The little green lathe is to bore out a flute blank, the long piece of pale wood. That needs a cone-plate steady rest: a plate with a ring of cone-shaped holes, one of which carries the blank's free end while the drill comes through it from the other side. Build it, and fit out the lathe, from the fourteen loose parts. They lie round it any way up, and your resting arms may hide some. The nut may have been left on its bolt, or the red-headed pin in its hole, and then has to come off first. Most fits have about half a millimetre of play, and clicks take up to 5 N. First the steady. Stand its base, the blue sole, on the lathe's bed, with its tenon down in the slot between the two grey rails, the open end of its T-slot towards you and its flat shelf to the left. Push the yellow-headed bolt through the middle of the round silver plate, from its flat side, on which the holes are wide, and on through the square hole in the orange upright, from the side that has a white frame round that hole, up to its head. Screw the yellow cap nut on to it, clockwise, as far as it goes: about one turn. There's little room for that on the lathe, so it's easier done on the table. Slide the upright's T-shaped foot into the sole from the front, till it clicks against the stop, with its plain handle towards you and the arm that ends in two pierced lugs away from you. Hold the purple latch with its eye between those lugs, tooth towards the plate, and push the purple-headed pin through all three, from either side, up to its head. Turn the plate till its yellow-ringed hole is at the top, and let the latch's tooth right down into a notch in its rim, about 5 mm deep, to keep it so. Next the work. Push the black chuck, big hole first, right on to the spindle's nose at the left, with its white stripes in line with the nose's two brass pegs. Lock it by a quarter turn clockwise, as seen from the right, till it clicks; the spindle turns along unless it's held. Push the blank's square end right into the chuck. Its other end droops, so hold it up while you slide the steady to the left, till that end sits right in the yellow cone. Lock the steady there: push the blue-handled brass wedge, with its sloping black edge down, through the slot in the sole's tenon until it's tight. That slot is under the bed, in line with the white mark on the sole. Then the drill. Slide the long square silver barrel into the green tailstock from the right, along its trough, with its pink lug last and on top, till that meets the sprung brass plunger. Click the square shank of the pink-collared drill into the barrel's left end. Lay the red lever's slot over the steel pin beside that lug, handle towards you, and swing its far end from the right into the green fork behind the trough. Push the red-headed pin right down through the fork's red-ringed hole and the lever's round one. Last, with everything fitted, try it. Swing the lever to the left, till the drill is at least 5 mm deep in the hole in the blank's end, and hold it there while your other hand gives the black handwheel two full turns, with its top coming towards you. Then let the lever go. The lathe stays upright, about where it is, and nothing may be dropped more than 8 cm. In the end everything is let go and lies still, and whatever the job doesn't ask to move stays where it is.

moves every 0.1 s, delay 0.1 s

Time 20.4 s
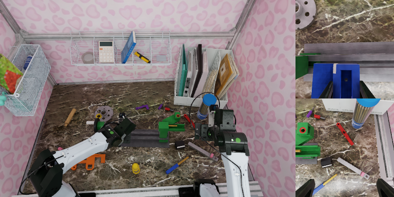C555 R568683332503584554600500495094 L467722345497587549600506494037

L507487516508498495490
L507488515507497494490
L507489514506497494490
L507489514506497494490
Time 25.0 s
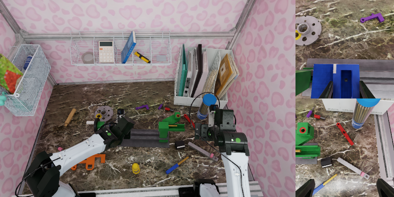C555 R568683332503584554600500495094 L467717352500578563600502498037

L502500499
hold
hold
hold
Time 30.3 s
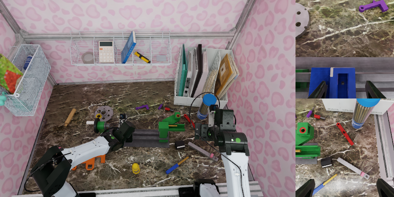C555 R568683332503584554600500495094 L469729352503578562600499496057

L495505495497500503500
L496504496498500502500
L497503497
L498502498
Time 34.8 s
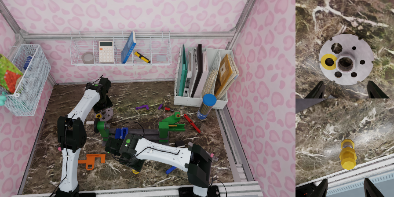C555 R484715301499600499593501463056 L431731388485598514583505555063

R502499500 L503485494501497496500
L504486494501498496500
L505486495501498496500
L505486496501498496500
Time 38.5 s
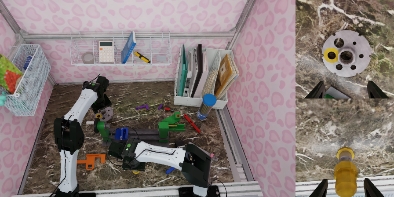C555 R485727302500600500600500494056 L432726386488598515581501558063

hold
hold
R500500500500500500460
R500500500500500500460
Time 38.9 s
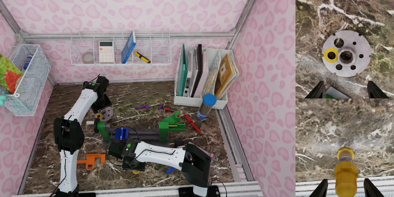C555 R485727302500600500600500494047 L432726386488598515581501558063

R500500500500500500462
R500500500500500500472
R500500500500500500472
R500500500500500500472
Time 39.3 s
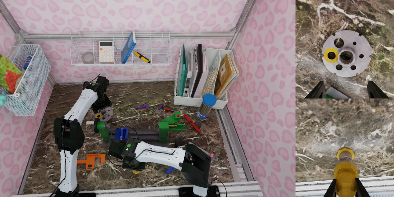C555 R485727302500600500600500494028 L432727386488598514581501558063

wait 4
R500499500500483500490
R500499500500466500490
R500499500500452500490
R501499500500444500490
R501499500500440500490
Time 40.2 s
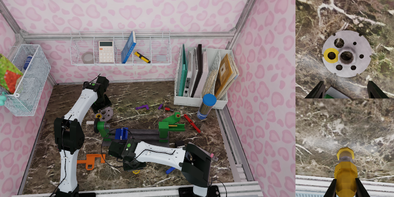C555 R486727302500600500597500523028 L432727386488598514581501558063

R501499500501438500490
R501499500501437500490
R501499500501437500490
R500499500501437500490
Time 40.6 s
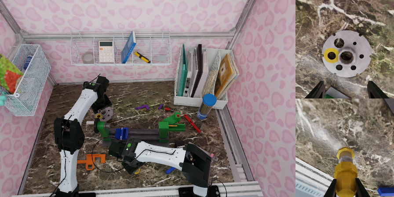C555 R486727303500600500569500573028 L432727386488598514581501558063

R501499500500437500490
R501500500500437500490
R500500499500436500490
R500499499500436500490
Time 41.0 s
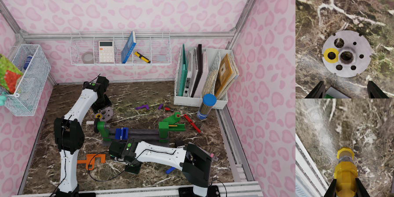C555 R486726303500600500516500599028 L432727386488598514581501558063

R500500499500436500490
R500500499500437500490
R501500499500437500490
R501500499500437500490
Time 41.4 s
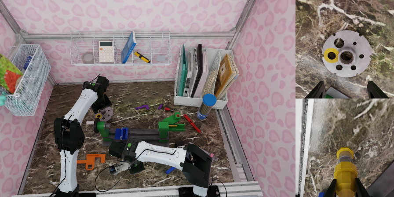C555 R486726304499600500457499590028 L432727386488598514581501558063

R501500499500436499490
R502500499500436499490
R502500499500436499490
R502500499500437499490
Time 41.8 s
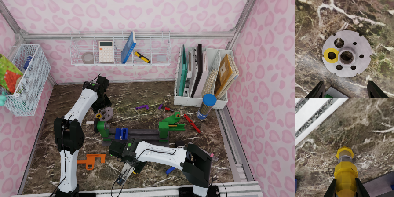C555 R485726305499600501414499550028 L432727386488598514581501558063

R502499499500437499490
R502500499500454499490
R503500499500471499490
R503500499500485499490
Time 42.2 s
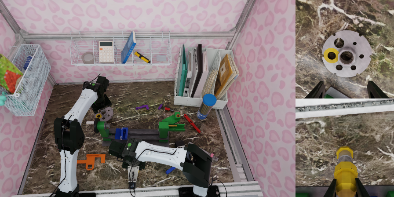C555 R484726304498600500400498500028 L432727386488598514581501558063

R503500499500492499490
R503500499500496499490
R503500499
R502500499
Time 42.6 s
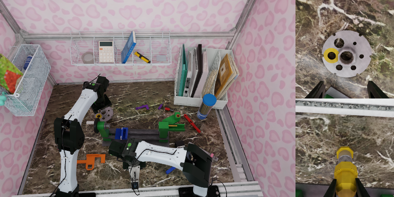C555 R484726304498600500400498490028 L432727386488598514581501558063

R502500499
R503500499
R502500499
R502500499
R502500499
R502500499
R502498499
R503496499
R503493500
R503491500
R502489499
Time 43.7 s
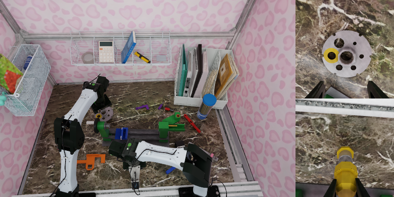C555 R485726304499600501401499490028 L432727386488598514581501558063

R500487499
R497487500
R494487500
R493488500499500503490
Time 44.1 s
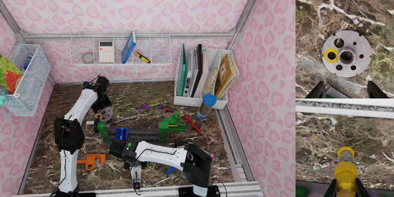C555 R487725304503600501401503490028 L432727386488598514581501558063

R492489500499500504490
R492489500499500504490
R492490500500500504490
R493491500500500503490
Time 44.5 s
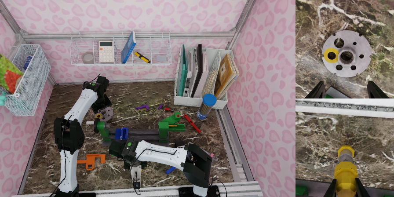C555 R487724304503600501401503490028 L432727386488598514581501558063

R494494500500500503490
R496496500
R498498499
R498499499
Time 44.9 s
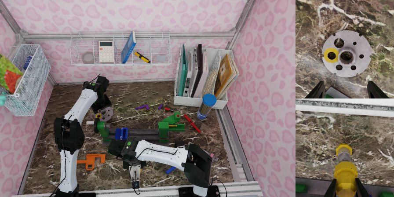C555 R485723305501600501401501490028 L432727386488598514581501558063

R498499500
R498499500
R498499500
R498499500
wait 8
R501499500 L498515503
R502497500 L497529507
R502496500 L496539507
